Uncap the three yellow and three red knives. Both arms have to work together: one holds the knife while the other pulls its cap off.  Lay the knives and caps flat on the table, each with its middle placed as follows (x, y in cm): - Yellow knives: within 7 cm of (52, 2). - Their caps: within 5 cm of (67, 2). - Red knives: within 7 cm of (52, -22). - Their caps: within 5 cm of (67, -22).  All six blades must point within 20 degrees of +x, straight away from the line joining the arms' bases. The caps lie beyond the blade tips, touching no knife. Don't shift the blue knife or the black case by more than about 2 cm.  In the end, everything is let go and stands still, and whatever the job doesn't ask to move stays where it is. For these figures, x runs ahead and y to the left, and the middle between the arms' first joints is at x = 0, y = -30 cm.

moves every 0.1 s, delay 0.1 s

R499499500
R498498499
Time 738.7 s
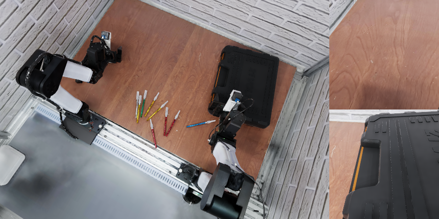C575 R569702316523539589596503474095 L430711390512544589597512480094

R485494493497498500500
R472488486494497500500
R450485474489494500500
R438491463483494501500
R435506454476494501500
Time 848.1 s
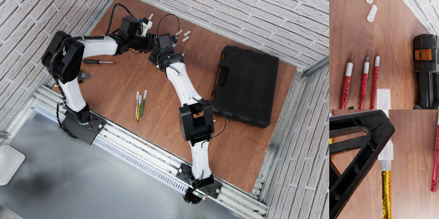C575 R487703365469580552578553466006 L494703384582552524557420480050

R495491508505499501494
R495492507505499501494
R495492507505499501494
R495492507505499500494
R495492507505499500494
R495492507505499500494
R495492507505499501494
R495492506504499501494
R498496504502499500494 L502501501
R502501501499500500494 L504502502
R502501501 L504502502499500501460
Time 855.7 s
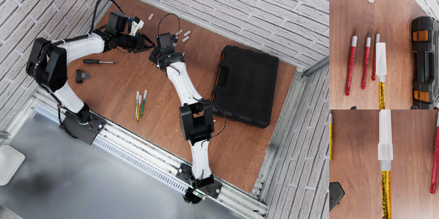C575 R487703366469580551578552466006 L484697376581556514558421480045

L523513508
L520506509503498498500
L513501509503498498500
L508499507503498498500
L504499505
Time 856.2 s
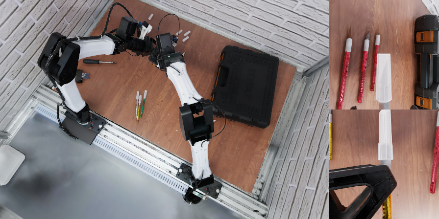C575 R487703366469580551578552466006 L492703377582556513557420481045

L502499503
L501500502
hold
hold
hold
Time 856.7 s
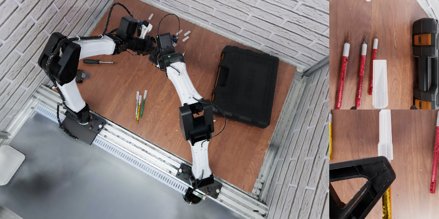C575 R487703366469580551578552466006 L492702378582555515557420480045

L501502500
L501502500
L500502500
L500503500
L499503500
L499502500
L500502499
L500502499
L499502499
L499502499
L499502499
L499502499
L499502499
L499502499
L499502499
L499502499
L499502499
L499502499
L499502499
L500503501
L502503502500499500500
L505505508501497500500
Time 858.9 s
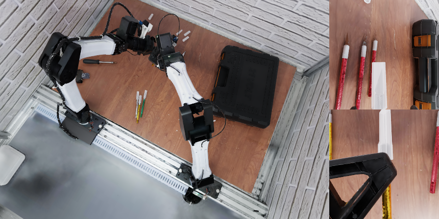C575 R487703366469580551578552466006 L493702378582554515557420480045

L509505513503495499500
L511504515504494499500
L511501517504494498500
L509496515504496498500
L507493513504497498500
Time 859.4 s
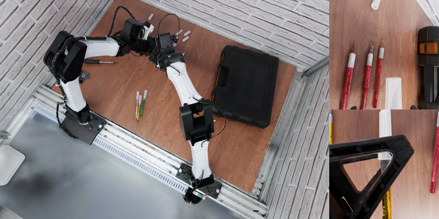C575 R487703366469580551578552466006 L495707381581555520558421482045

L506490510504498498500
L505490508503499498500
L505491507502499498500
L505491506
L504491506
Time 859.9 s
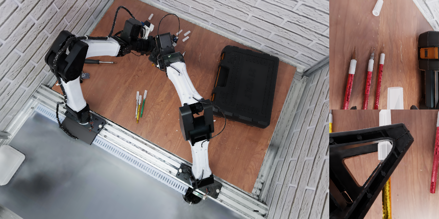C575 R487703366469580551578552466006 L495707382581554522558421482045

L504491506
L504492505
L504492505
L504492505
L504492505
L504492505
L504493505
L503495503
hold
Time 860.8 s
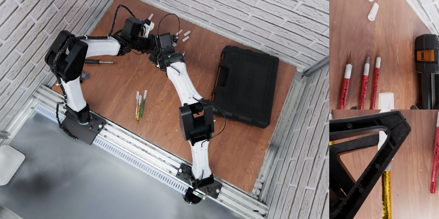C575 R487703366469580551578552466006 L496705384581553524557420481045

hold
hold
L500501499500500500460
L500500498500500500460
L500500498500500500475
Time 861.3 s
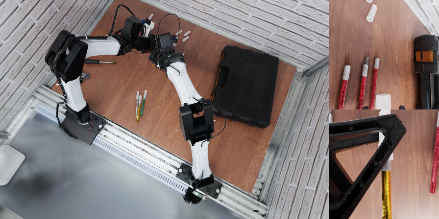C575 R487703366469580551578552466006 L496704384582553524557420481019

L500500498500501500489
L499500498500501500489
L499500498500501500489
L500500498
hold
L502501505
L504501512
L509502526
R497501498 L511503537
R494501497 L513505544
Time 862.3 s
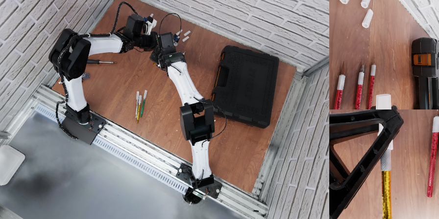C575 R489703367470580552578552465006 L500704388582552523556420480012

R495501497 L510506544
R497501498 L508507540
R499501499 L506509535497501502490
L501509522497502502490
L498509511496502502490
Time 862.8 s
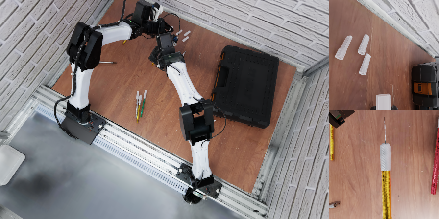C575 R488703366468579552578553466006 L508704407582550526556420479012

L495509502496502502490
L494506500497502502490
L494506499498502502490
L494505499
L494505500
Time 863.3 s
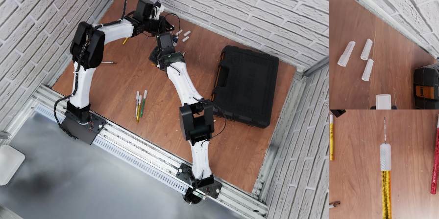C575 R488703366468580552578553466006 L508705409582552525557420480012

L494504500
L494504500
L495504500
L494504501
L494504501
L494504500
L494504500
L494504500
L494504500
L494504500
L495503500
L497503500
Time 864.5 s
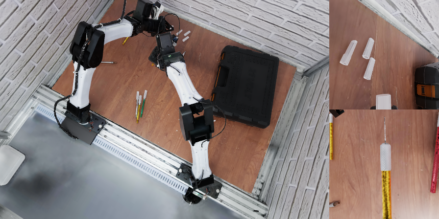C575 R487703366468580551578553466006 L507706409582553524557420480012

L499502499
hold
hold
hold
L497501502501500501490
L494501505502500503490
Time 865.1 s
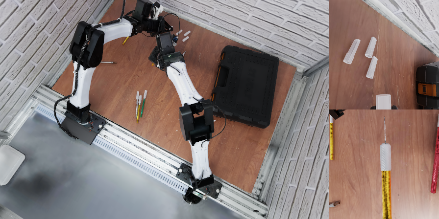C575 R487703366468580551578553466006 L507706409582553523557421480012

L481504516507500510490
L468506526511499516490
L454509536516499523490
L445513540519498529490
L442517541520499532490
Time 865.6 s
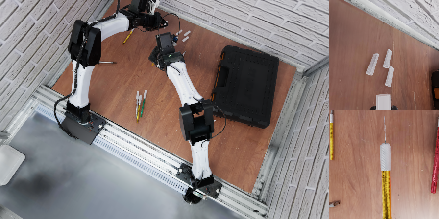C575 R487703366468580551578553466006 L498705417574560530567431471012

L441520539520499534490
L441520539520500535490
L440519539520499536490
L443519539520499534490
L446519538519499532490
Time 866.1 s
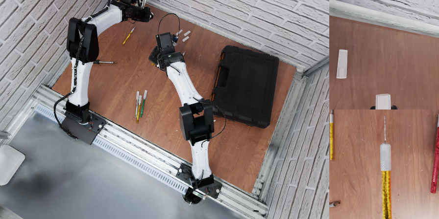C575 R487703366468580551578553466006 L478710434550572548585468458012

L460524531515499525490
L473526526511499518490
L487525520508499511490
L495523517507499506490
L499518514506499503490
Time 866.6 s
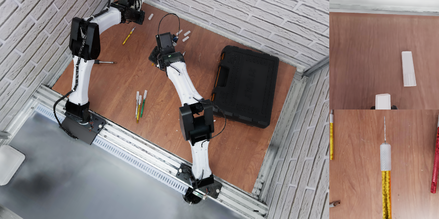C575 R487703366468580551578553466006 L467722442533576556589495455012

L500513513505498502490
L500507512505498501490
L499503510504497501490
L498503506503498501515
L498503504502498501515
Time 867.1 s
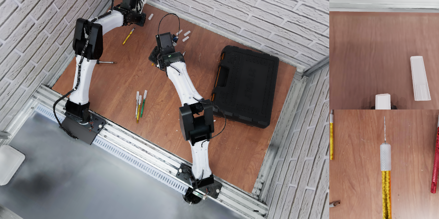C575 R487703366468580551578553466006 L467727445532575558589497454013

L497503503502498501513
L497503503501498501500
L497503502501497501500
L497503502501497501500
L497503502501497501500
L497503502501497501500
L497502502501497501500
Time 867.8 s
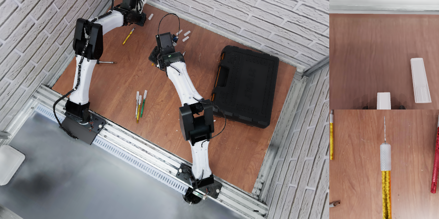C575 R487703366468580551578553466006 L467727445532574559589498454026

L497502502
L496489496
L495476491
L494455474497499497500
L494433458495499494500
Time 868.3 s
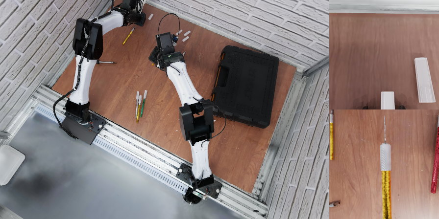C575 R487703366468580551578553466006 L466727444531575559589499455026

L501424441491500486500
L510424431488500478500
L518444421482501473520
L522466416477502472520
L524477413474503471511
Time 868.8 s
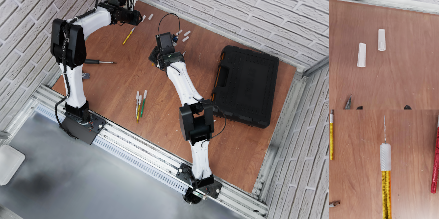C575 R487703366468580551578553466006 L464705423543575550588478458040

L527477411474503470500
L529471410475503469500
L530464413477503468500
L531464422480503469500
L531467430481502470500
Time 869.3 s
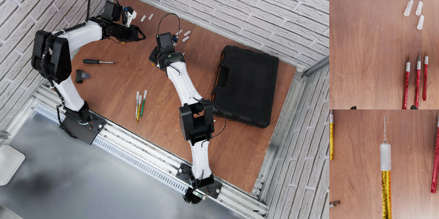C575 R487703366468580551578553466006 L470700391566570526575440471045

L533479451486502477500
L535488470491502483500
L537496488496501488500
L536504496498501492500
L534513499498501495500
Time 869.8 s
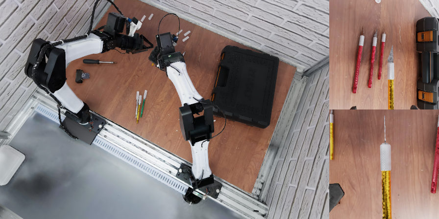C575 R487703366468580551578553466006 L482697376580557516560422480045

L531514502499500497500
L527506505501499497500
L524498507503499497500
L518493507504499497500
L513492505503499497500
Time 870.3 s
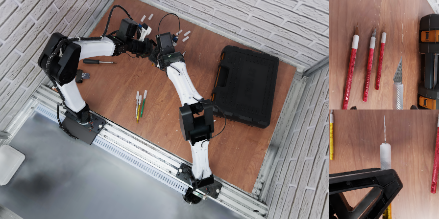C575 R487703366468580551578553466006 L491705376581557513559421482045

L508492502502500498500
L506492501
L505492500
L505493499
L505494499
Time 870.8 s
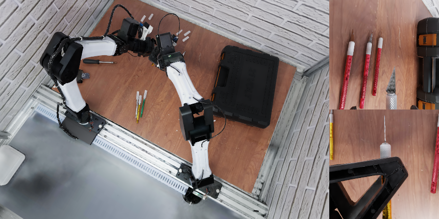C575 R487703366468580551578553466006 L493705377581556515558421482045

L505494499
L505494498
L505494498
L504494498
L504494498
L505494498
L505494498
L504494498
L504494498
L504494498
L505494498
L504494498
L504494499
L504494499
L504494499
L504494499
L504494499
L504494499
L503494500
L502494501
L501495501
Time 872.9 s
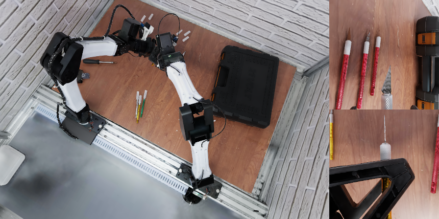C575 R487703366468580551578553466006 L494705377582556514558421481045

L500496501
L500497500
L500497500
L500496500
L501495500
L501495500501500499460
L501495500501500499460
L501496500501500499475
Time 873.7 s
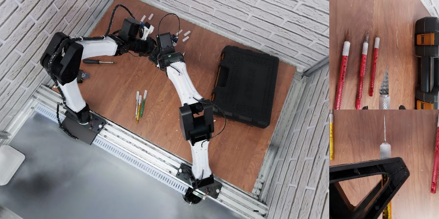C575 R487703366468580551578553466006 L494704377582556514558420481016

L500496500501499499494
L500496500501500499494
L500496500501500500495
L500496500
L500496500
R500500500500500500522 L500496500
R500500500500500500522 L500496500
R500500500500500500517 L500496500
L500496499
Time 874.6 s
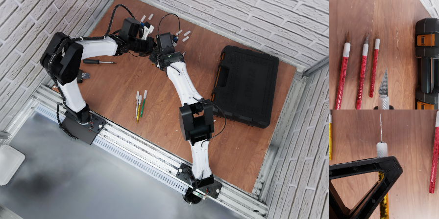C575 R488703366469580551578552466027 L494704377582556515558421481006

L500496499
L500496499
L500497499
L500497498
R503492495 L500497498
R506486491 L500497498
R508477481 L500497498
R511468472500500498500 L500497499
R505467456501498494500 L493499506502501503494
R496471444501496490500 L486502512504501507494
R486488430499493485500 L472506527507503516494
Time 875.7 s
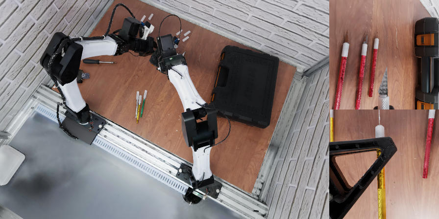C575 R488698358469581551579551467027 L494703377581556515558421480007

R481500425497493482500 L458512538510503524494
R484508423497494479500 L446520548512503531494
R489510423497495477500 L440534545510504537494
R492508424498496477500 L437546539507505541494
R493506426498497477500 L436547537507506542494
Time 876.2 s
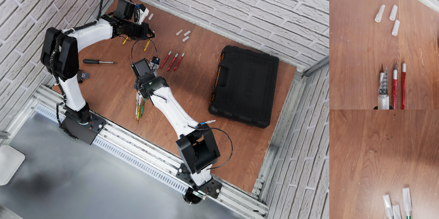C575 R474699329479587544592532480027 L483699396566571526574443465007

R495507426498498477500 L434543538507506541494
R497508426498499477500 L433540539508505541494
R503511434499501478500 L440542535507504536494
R508513443499502480500 L448545529505504532494
R517518464500505485500 L463549518501503523494
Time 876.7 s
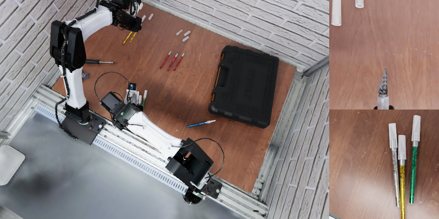C575 R461703300493591540599510493027 L465708413534587536588484455007

R522525481500506488500 L474550511499502515494
R524531493500507490500 L483548506498500509494
R520532499501506493500 L488546506499499506494
R516528501501505495500 L489545504498499504494
R515523502502505495500 L489543502497499504494
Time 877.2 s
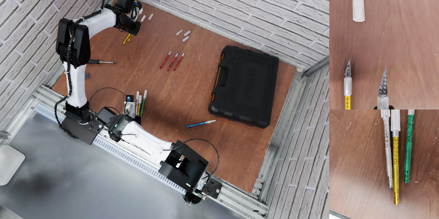C575 R462712292501592539600502493027 L460719417523590538588498452007

R513514503502504496500 L489536501497499503494
R514509502502504496500 L489530500497498503494
R516507501501504495500 L488526499497498503516
R517506500501504495500 L488525498497498503516
R517505500500504494500 L487525496496498503514
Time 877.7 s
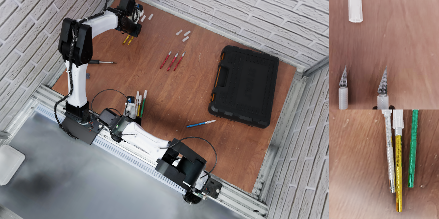C575 R461715293500592540600503493027 L461723418524589539587498451015

R518505500500504494500 L487526495496498504500
R518505499500504494500 L487526495495498504500
R518505499500504494500 L487525495495498504500
R518505499500504494500 L487524495495498503500
R518505499500504494500 L488524495495498503500
R518505499500504494500 L487523495495498503500
